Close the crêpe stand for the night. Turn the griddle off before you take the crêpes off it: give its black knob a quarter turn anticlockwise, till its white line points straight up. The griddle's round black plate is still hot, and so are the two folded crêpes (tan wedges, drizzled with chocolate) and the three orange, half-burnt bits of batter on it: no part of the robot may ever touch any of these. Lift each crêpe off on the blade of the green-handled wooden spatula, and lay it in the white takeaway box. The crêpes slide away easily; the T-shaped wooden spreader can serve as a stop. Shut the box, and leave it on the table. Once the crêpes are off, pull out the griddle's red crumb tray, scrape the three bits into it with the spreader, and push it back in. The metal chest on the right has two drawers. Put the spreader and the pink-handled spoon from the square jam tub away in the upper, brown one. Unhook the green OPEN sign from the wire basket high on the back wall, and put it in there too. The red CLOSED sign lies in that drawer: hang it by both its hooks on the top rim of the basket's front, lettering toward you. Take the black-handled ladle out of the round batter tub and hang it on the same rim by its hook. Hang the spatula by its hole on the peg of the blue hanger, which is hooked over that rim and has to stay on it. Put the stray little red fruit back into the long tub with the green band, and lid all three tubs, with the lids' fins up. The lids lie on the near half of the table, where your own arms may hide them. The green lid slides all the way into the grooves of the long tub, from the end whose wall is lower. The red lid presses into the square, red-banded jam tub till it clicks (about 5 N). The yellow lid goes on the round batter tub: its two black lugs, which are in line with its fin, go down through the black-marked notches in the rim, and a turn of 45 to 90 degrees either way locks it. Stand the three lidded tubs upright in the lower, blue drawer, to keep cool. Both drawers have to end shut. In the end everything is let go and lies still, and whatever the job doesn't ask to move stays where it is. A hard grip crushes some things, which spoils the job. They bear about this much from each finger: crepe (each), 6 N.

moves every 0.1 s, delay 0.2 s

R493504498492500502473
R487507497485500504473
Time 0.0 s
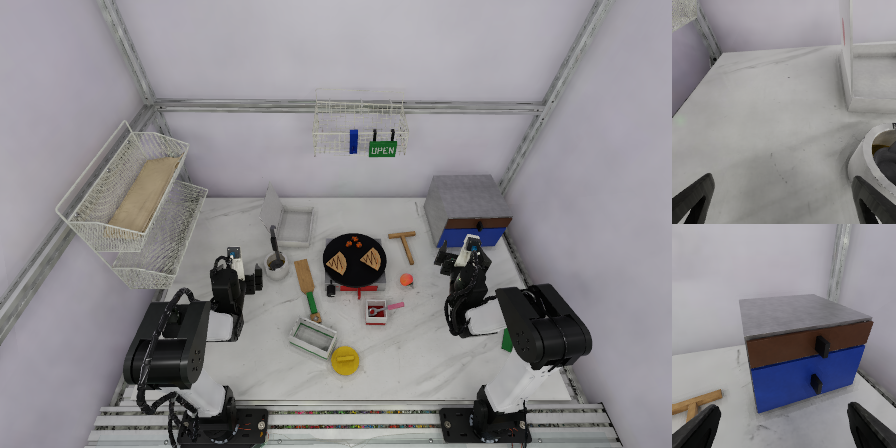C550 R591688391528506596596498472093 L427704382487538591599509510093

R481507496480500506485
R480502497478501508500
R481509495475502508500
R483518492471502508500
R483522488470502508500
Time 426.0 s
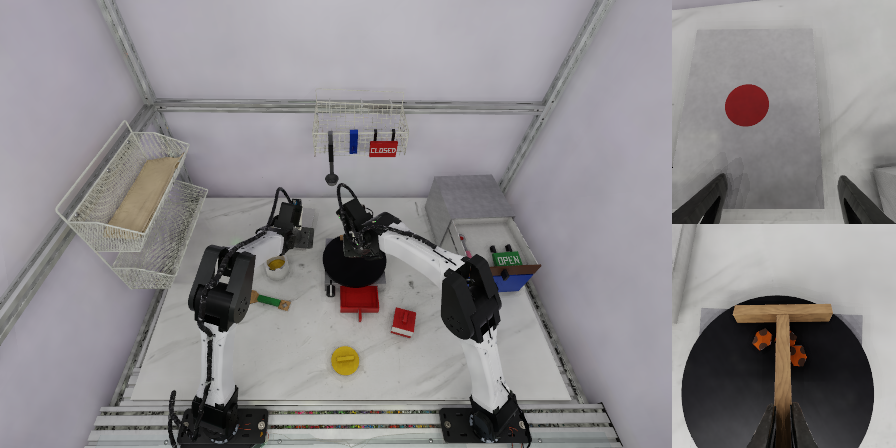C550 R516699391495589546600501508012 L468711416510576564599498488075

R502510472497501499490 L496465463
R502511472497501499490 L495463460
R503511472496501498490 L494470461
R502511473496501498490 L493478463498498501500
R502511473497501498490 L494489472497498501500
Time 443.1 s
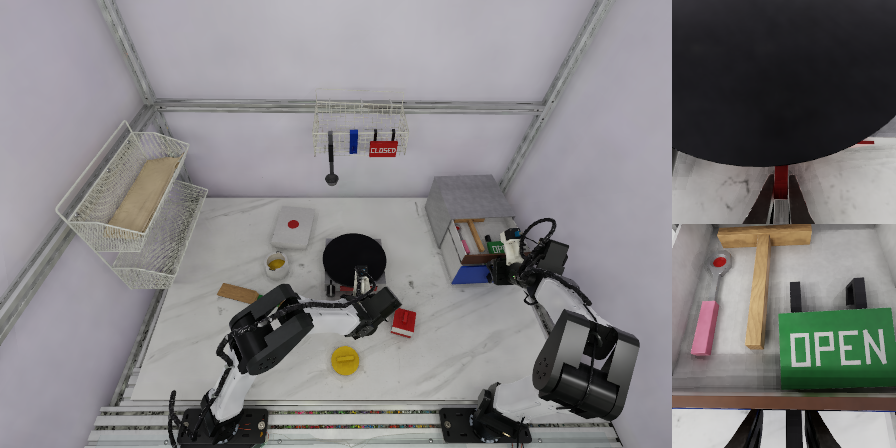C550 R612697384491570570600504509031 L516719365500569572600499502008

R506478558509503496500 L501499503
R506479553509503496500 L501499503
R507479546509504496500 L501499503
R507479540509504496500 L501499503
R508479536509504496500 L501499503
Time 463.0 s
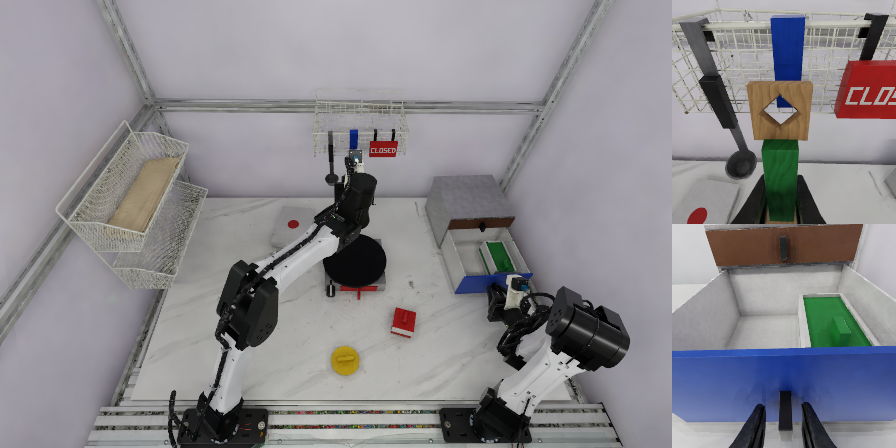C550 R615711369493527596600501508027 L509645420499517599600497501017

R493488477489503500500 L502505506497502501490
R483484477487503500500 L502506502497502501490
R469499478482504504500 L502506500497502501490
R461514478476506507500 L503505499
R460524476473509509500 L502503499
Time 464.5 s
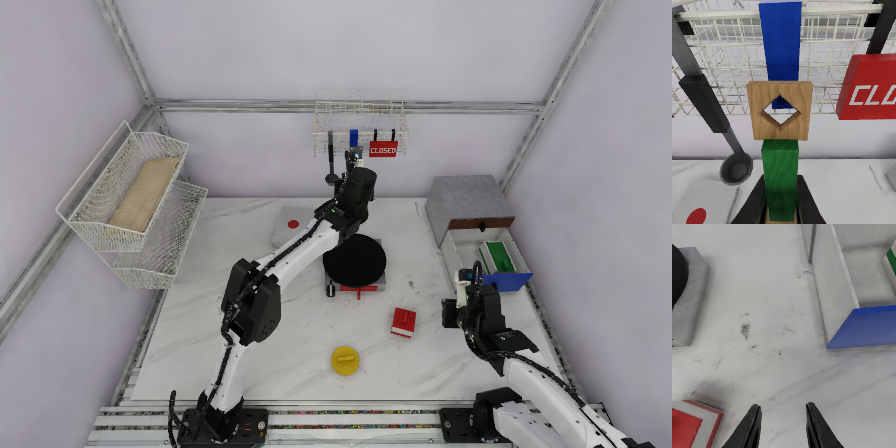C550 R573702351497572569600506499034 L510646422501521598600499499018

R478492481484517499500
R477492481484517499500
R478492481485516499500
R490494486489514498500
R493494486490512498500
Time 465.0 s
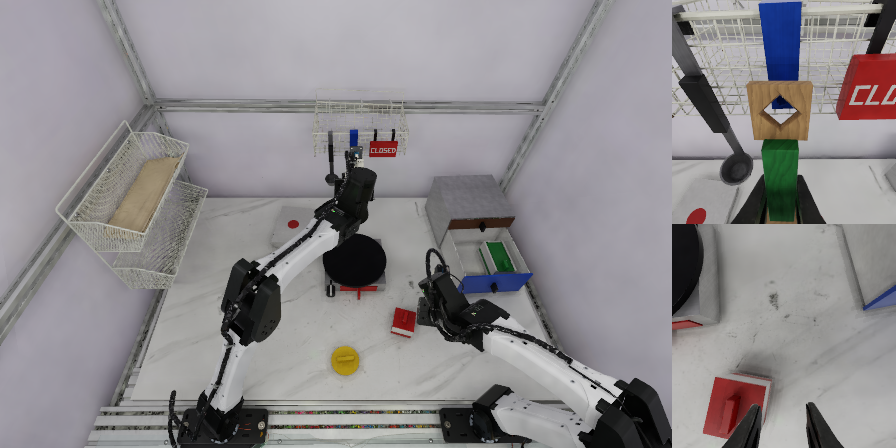C550 R557700345501586552599506488034 L510646422501521598600499499018

R494494486491511497500
R489492488491509497500
R491493490493507497500
R496494491494507497500
R498495491494506497500
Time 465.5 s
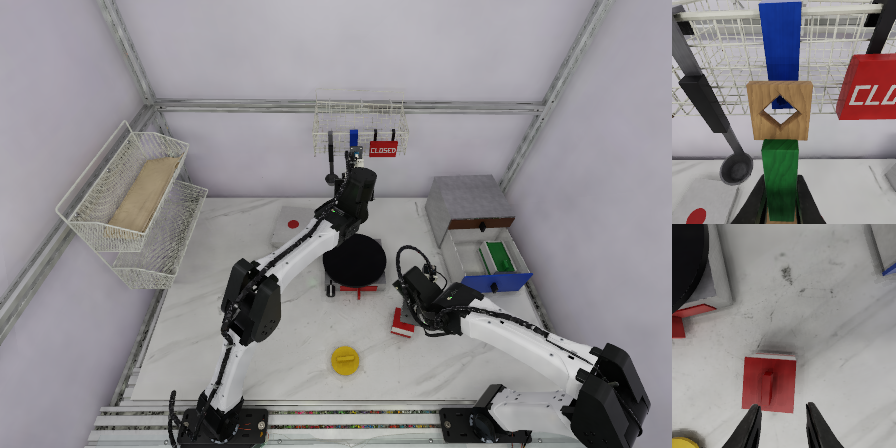C550 R550698342505591542598505479034 L510646422501521598600499499018

R497495491494505498500
R496495492495504498500
R497495492495503498500
R497495492495503497500
R497495493495503497500
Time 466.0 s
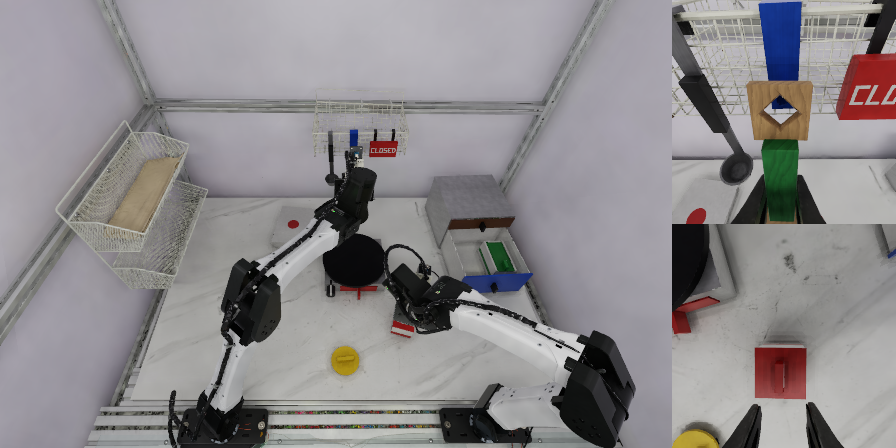C550 R546698341506593537597504475034 L510646422501521598600499499018

R499495493496502497500
R502496494497502497500
R504496494497502497500
R505496496498501497500
R504496496498501497500
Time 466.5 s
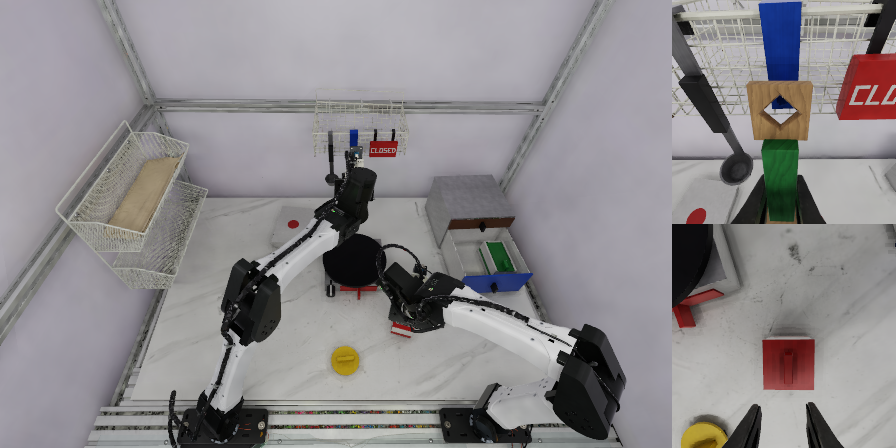C550 R544697340506594534596503473034 L510646422501521598600499499018

R505496496498501497500
R504497497
R503498498
R503500499
hold
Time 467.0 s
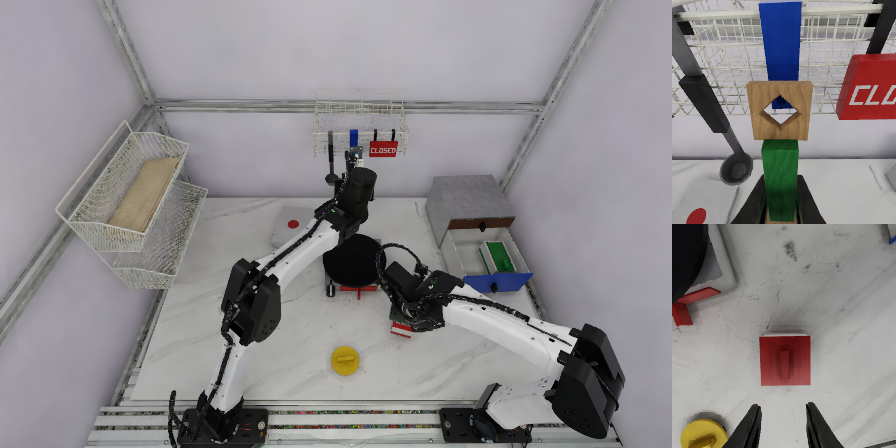C550 R545696339508594532596501472034 L510646422501521598600499499018

hold
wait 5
R500507504 L500500501
R500516507502500500500 L500500503
R501525510 L500501503
R503530509 L500501504
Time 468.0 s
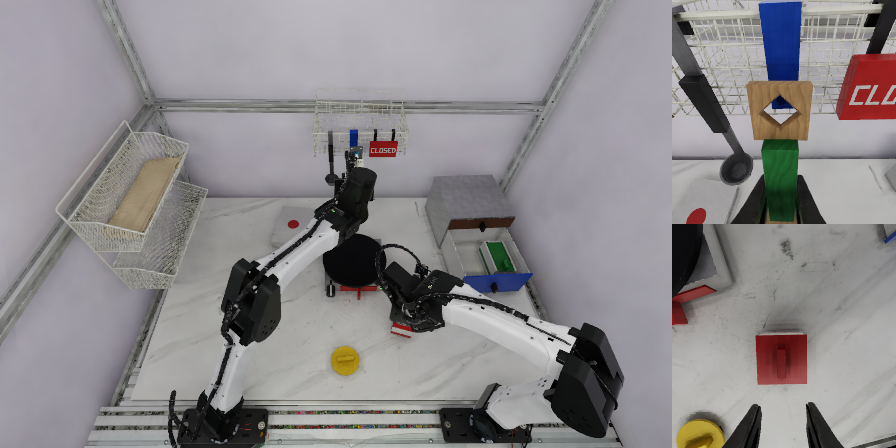C550 R545697339509594532596501472034 L510646422501521598600499499018

R504528509 L500501504
R502518508 L500501504
R501515507 L500501505
R502515506 L500501506
R504517504 L500503506
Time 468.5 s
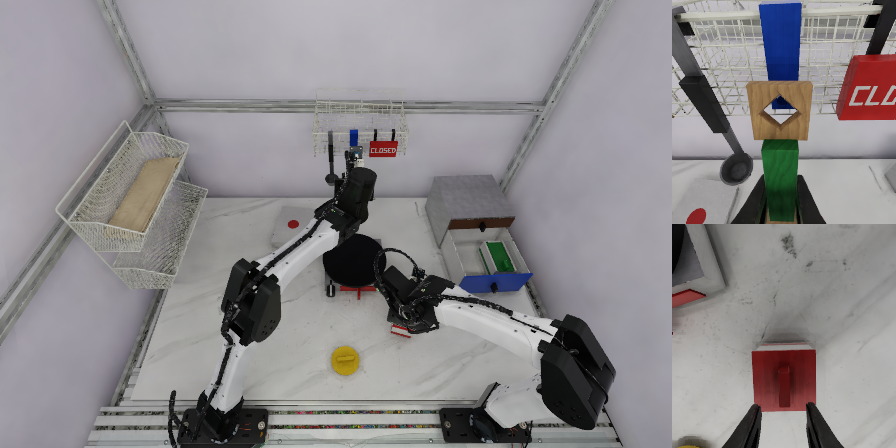C550 R545705342509594533596501472034 L510646422501520598600498499018

R505517503 L501508505
R504515502 L502510504
R503512501 L502510504
R503509500 L502508505
R503508499 L502508506
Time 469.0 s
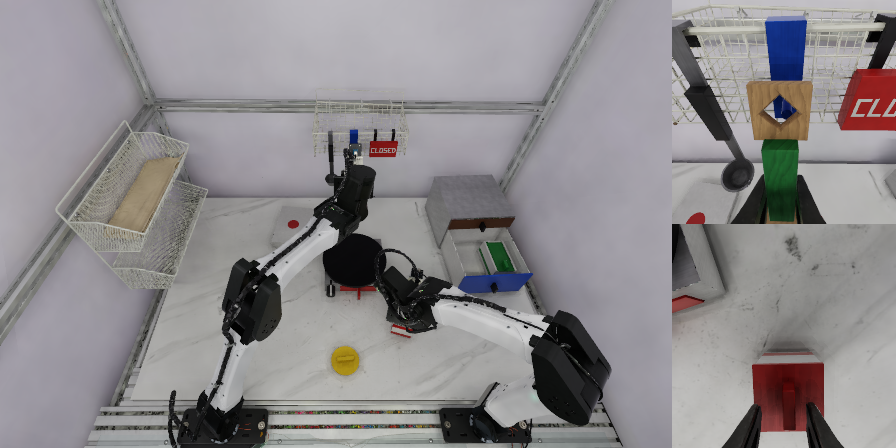C550 R545708344509594534596501472034 L509645423501520598600498500018

R504507498 L501507506
R505507498 L501507505
R505507497 L501506504
R504506498 L502506503
R502504498 L502507502
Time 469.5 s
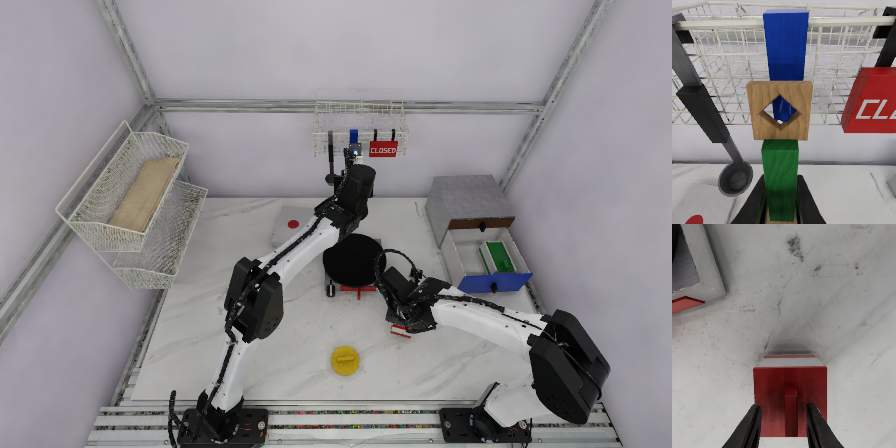C550 R546709344509594534596501472034 L509645425501519598600497500018

L502507502
L502507502
L502507502
L501506501
L500505501
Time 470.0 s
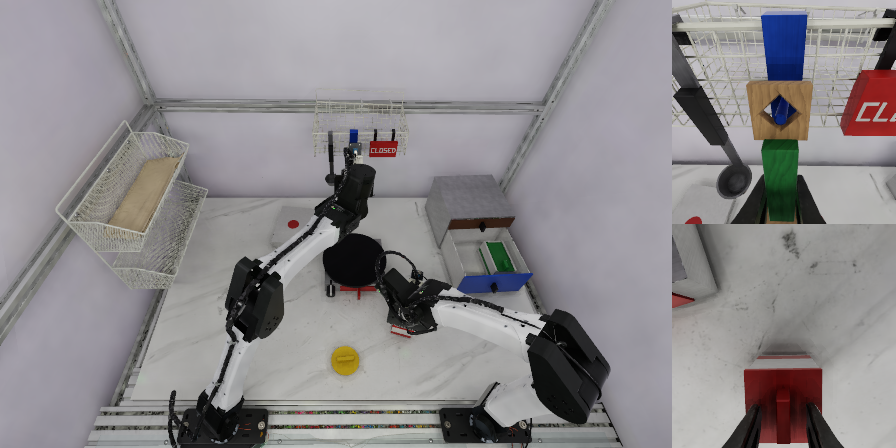C550 R546710344509594533596500473034 L510646425501519598600497500018

hold
hold
hold
hold
R499499500500500501472 L500501502501500501490
R499499500500500501472 L500501504502500501490
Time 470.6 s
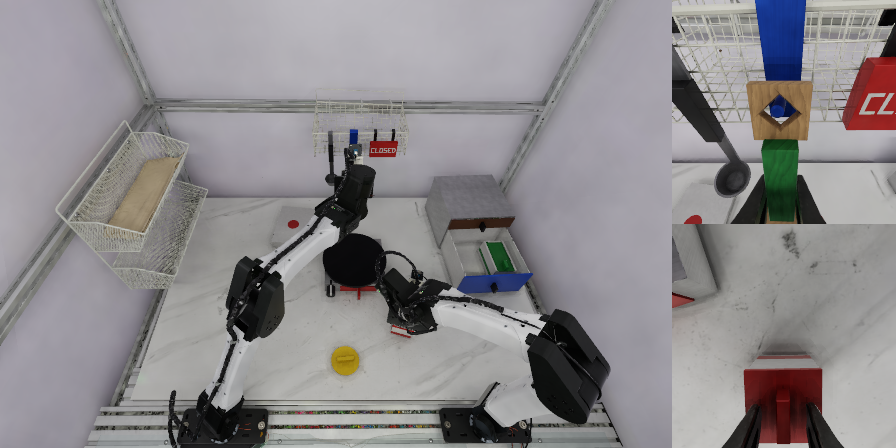C550 R546710344509594533596500473034 L510647425501521598600498499018

R500499500500500501487 L500502506504500500490
L500501507505499500490
L500500508505500499490
L501502508505500500490
L500503508505500500490
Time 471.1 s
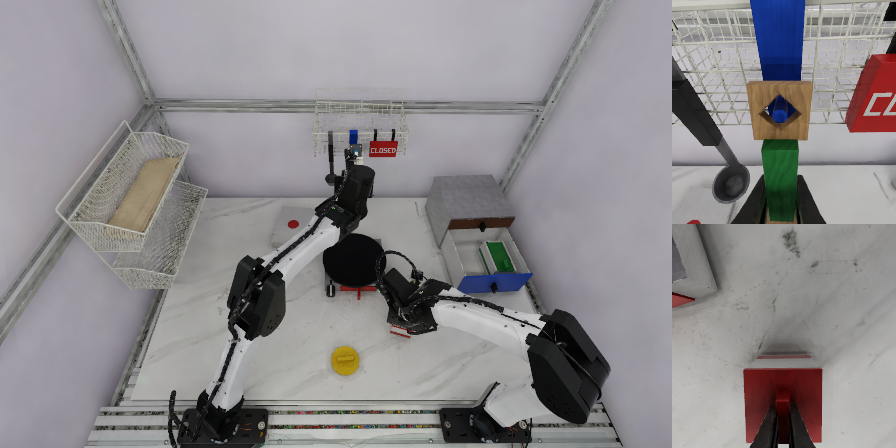C550 R546710344509594533596501473009 L510648427501518598600499499017

L500503507505500500490
R500489499 L501502505504500499490
R500478499 L501502502503500499490
R505465504 L501503501
R509453512 L501503500
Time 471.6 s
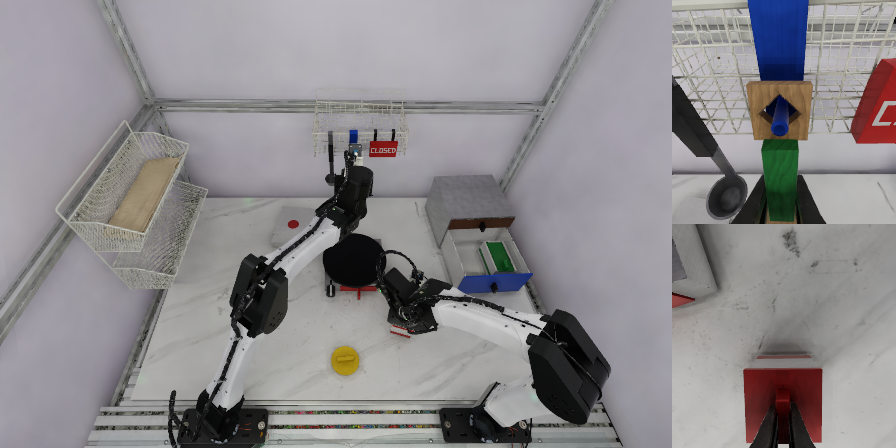C550 R547710343509595531596500473009 L510648430501515599600498499017

R509453516503500501500 L501504500
R516458518503499499500 L500504500501500500525
R521463518 L500504500500500501525
R523465519 L500503500500500500521
R523462522502498499500
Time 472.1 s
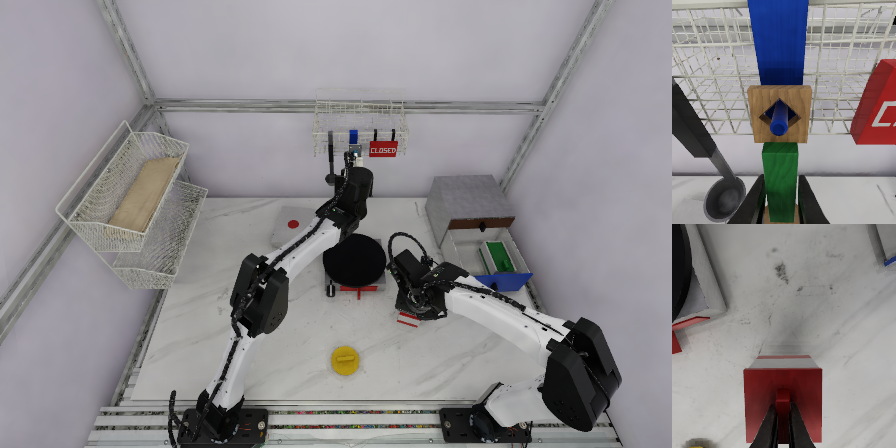C550 R552698348509595531595501470009 L510648430501514599600498499040

R522461523503498500500
R521462523503498500500
R522463524502497499500
R522464524502496499500
R521468523501496498500
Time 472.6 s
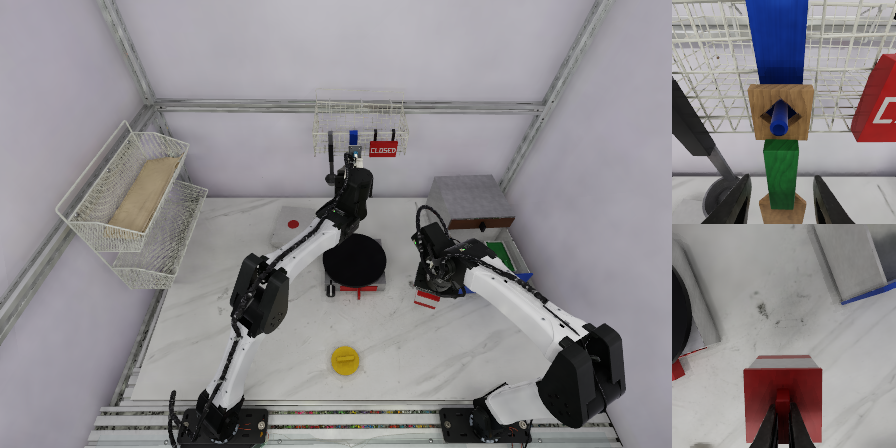C550 R563686357509594532595502468009 L510648430501513599600498499041

R521471524500495498500 L500499489
R522472524500494498500 L500498478
R514478518500495499500 L500494479
R515478518501494499500 L498473469504499497500
R516478520500493499500 L498456459507499495500
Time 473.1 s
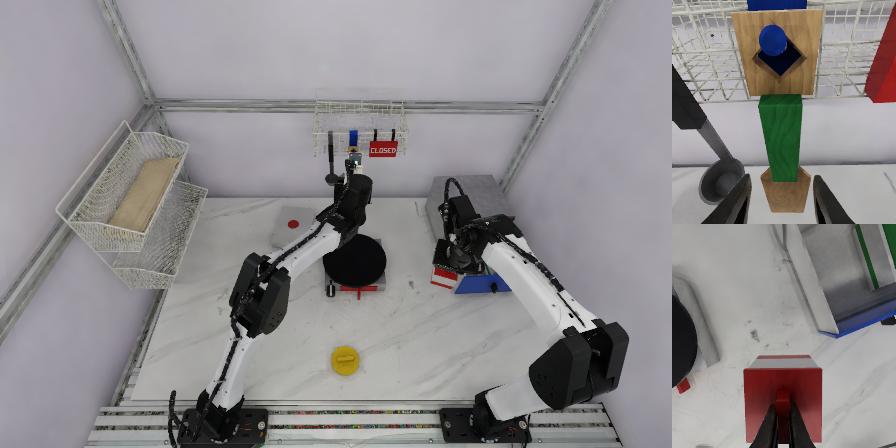C550 R573676366509594533595501469009 L509659428500520598600503499041

R521475526501491499500 L496460451505502497500
R525474530502491499500 L497466451502505499500
R525477529502487499500 L496480455498509502500
R524480528501484499500 L496492458495511505500
R525486528501480499500 L498503458492514508500
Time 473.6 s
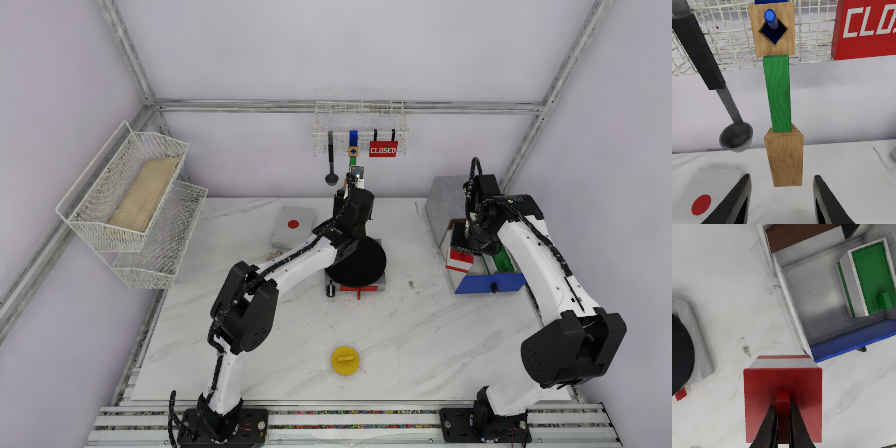C550 R583669374507594533597501475009 L509655412505521598600504494041

R526491527501478499500 L501508456490516509500
R527499523502478499500 L503509455489517510493
R528505521502479499500 L503510455488518510493
R527510517503482499500 L502511455488518510495
R527513517504485499500 L501513454488518511500
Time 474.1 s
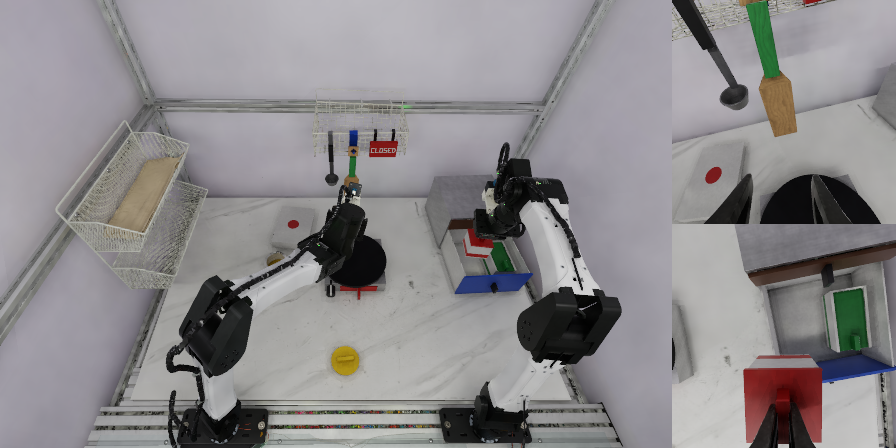C550 R597668381502595531600500493009 L508661398518535592596513476035

R525516515506489499500 L501515453488518512500
R524522511505491500500 L501516452487518512500
R514515511504493500500 L501517452487518512500
R505502513506495500500 L499518452487517511500
R498494516507496500500 L498519452487517512500
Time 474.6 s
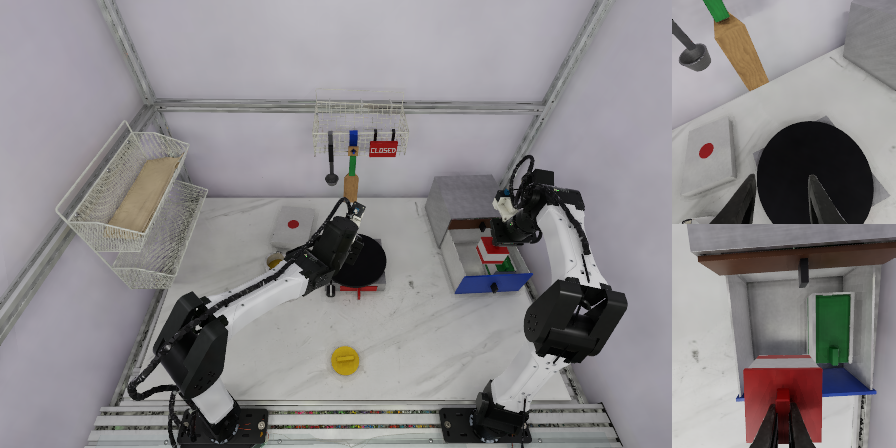C550 R610678381499595530600500503009 L507670381530554579586521453034

R496494514506497500500 L498519452487517512500
R495495511504497500500 L498519452487518512500
R496496509504498500500 L497519451487518512500
R496496508503498501500 L496520451486518512500
R496496507 L495520451486517512500
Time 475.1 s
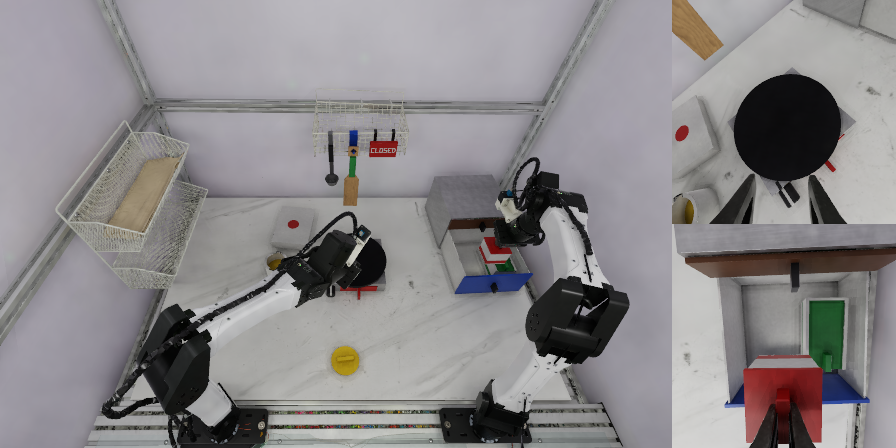C550 R610677383499594533600500505009 L507678367536568564573523435034

R497497505 L495520450486517512500
R499497504 L493521450486517512500
R500498503 L493520450486517512500
R501498502 L492520450486517512500
L492520450486517513500
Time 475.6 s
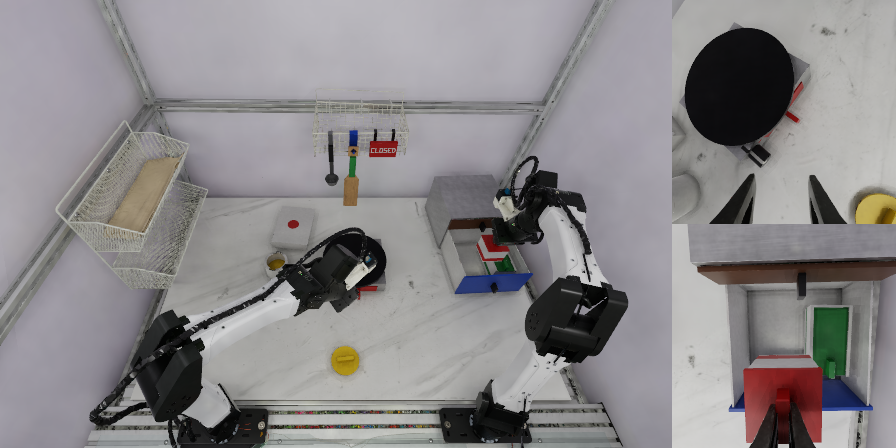C550 R609677385497594534600501506009 L507687351536582544555520419034

L491521449486517513500
L490521449486517513500
L489523451486517513500
L489517462489512510500
L490516466489511510500
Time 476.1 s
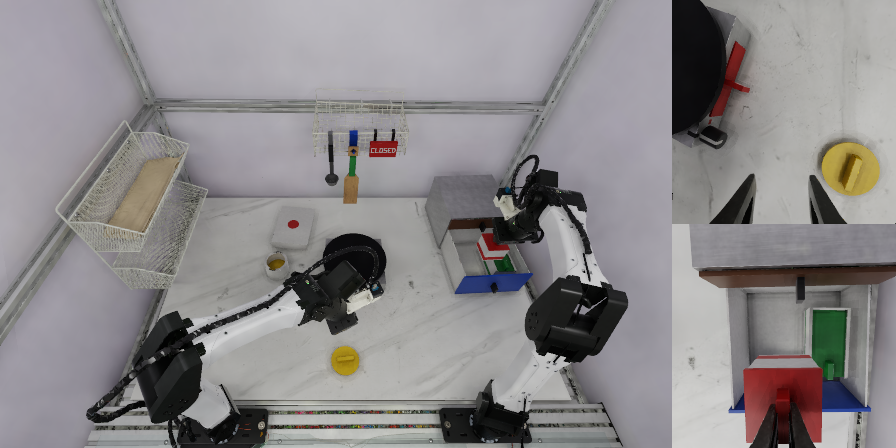C550 R609676385497594535600500506009 L506695336531592525535513407034

L490516468490510510500
L491516468490510510500
L490515472490508509500
L489513475491507509500
L489512478492506508500
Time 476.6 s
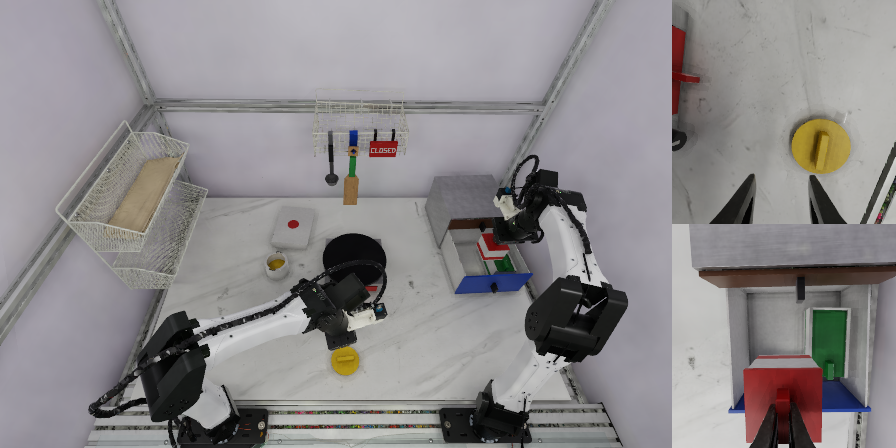C550 R609676385497594535600500506009 L506699327527595514523508403034

L490511478493506508500
L490510479493505508500
L490509480493505508500
L489509480493505507500
L490508481493504507500
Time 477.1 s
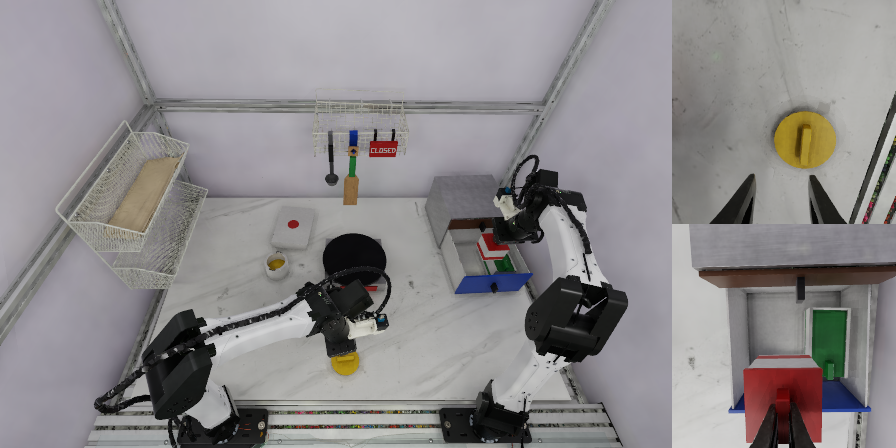C550 R609676385497594535600500506009 L506702323523597508517504402034

L490506484494503506500
L490505486495502506500
L490504488495502505500
L490504489496502505500
L490504489496502505500
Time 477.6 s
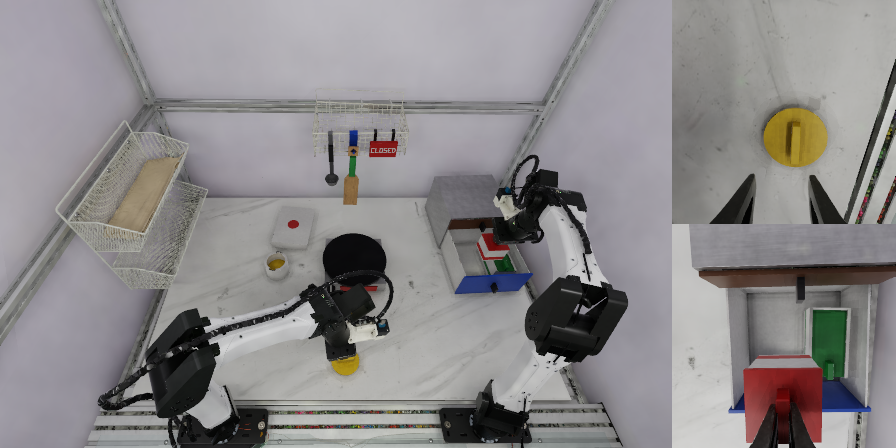C550 R609676385497594535600500506009 L506703321522597506515502401034

L490504489496501505500
L491503490496501505500
L494502493497501503500
L496501496
hold
hold
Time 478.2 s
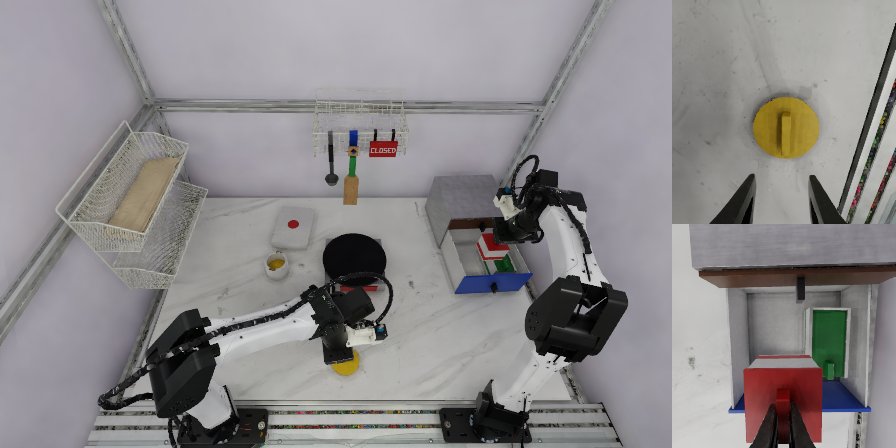C550 R609676385497594535600500506009 L503704318518598502514499401034

hold
hold
R500508499 L503509501
R500516498 L505517501
R500525497 L508528501
R500528496 L512532503
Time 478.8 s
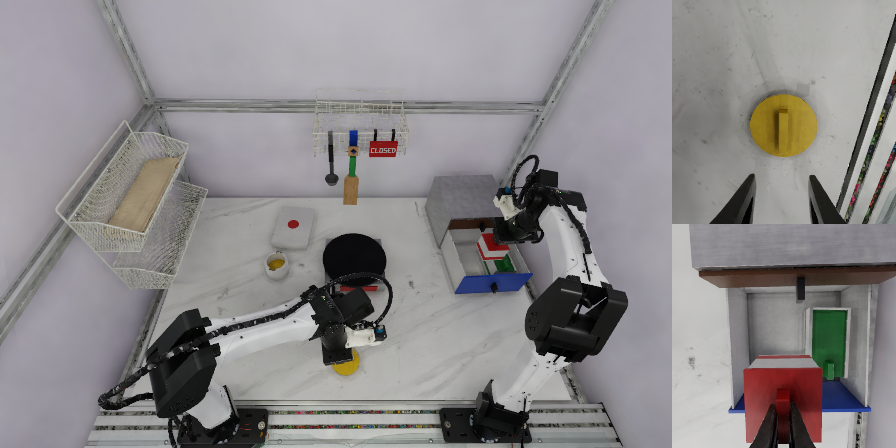C550 R609677385497594535600501506009 L502706317517599501513499401034

R501524498 L514530505502500497500
R501518501504499498500 L515526507502500496500
R501516502505499498500 L514515507503499495500
R501515501505499498500 L512506506503499496500
R501516500505499498500 L509499505503499496500
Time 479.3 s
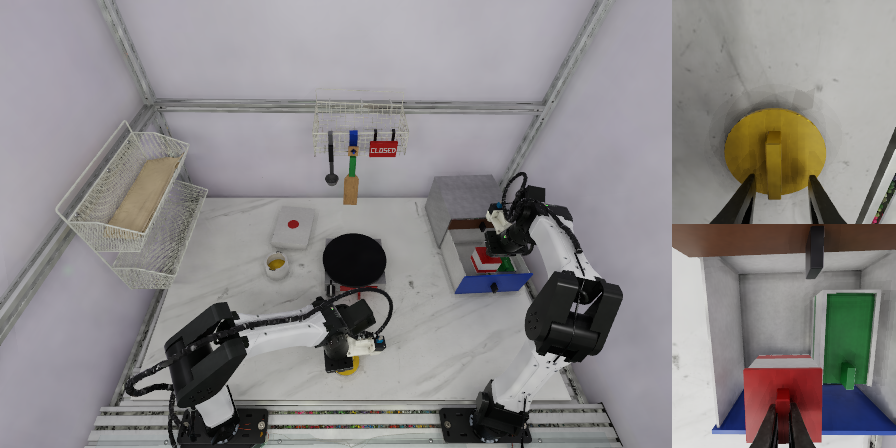C550 R609692383496595530600502506009 L504719317515599499512498401034

R501516499505499498500 L507498504502499497500
R501514499505499498500 L505499504
R501512499505499498500 L504499503
R501504500506499498500 L504499503
R501503499505499498500 L502499502
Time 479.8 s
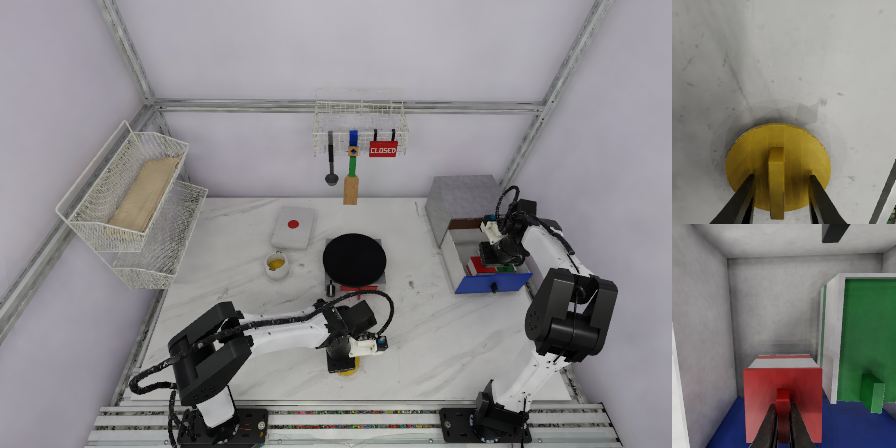C550 R608702382496596529600502507009 L506719318517599501512499401034

R501502499505499498500 L501499502
R501502497505499498500
R501499497504499498500
R501498497504499498500
R501496498505499498500
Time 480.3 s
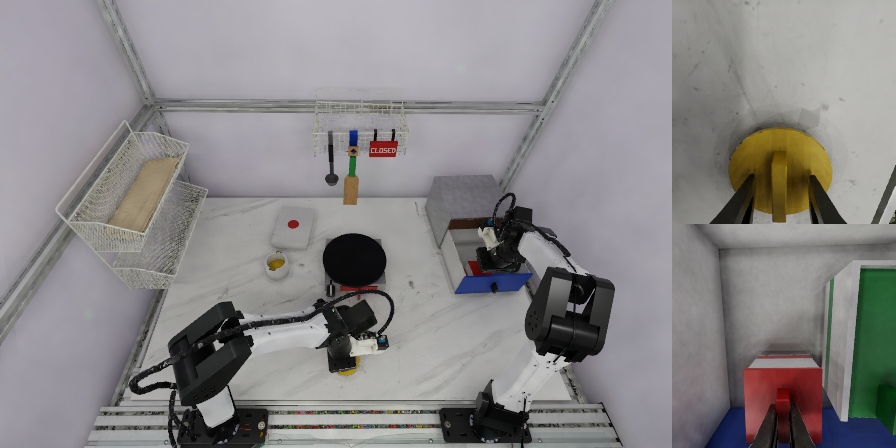C550 R608706381496596529600502507009 L506719318518598501513499401034

R501499496504499498500
R501501494504499499500
R501501494503500499500
R501501494
R501501495
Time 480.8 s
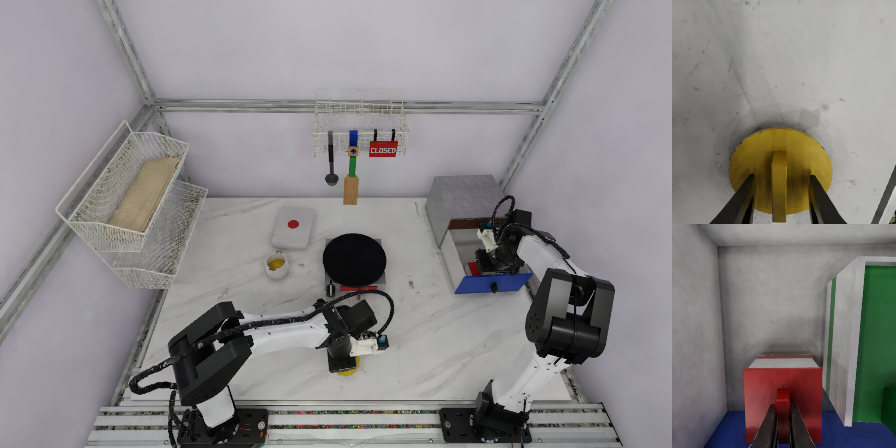C550 R608707381497595532600501508009 L506719318518598501513499401034

R501501495
R501501495
R501501494
R501500494
R501500495
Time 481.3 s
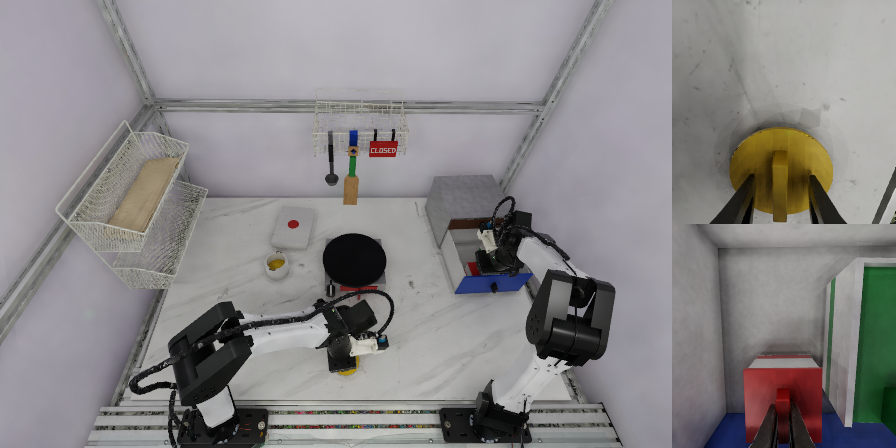C550 R608707381497594534600500508009 L506719318517598501513499401034

R501500496
R500500496
R500500496
R500500496
R501500496
R500501496
R500501497
R500501497
R500501497
R500501497
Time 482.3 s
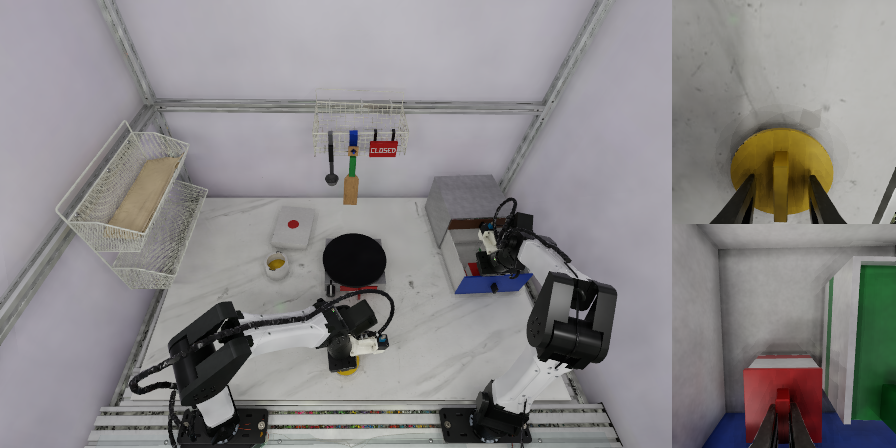C550 R608707380497594535600501507009 L506719318518598501513499401034

R500501498
hold
hold
hold
L500500499500500500472
L500500499500500500472
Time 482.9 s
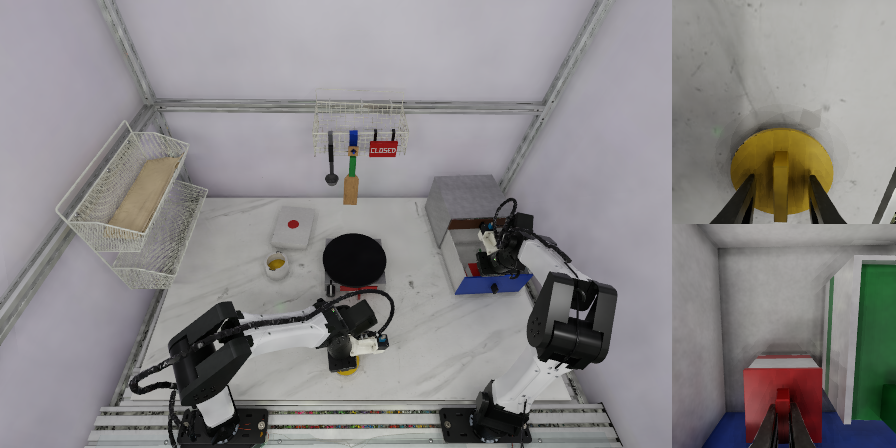C550 R608707380497594534600501507009 L506719318518598501513499401034

L500500500500500500487
hold
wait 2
L499489500
L499478500
L491471510500494500500
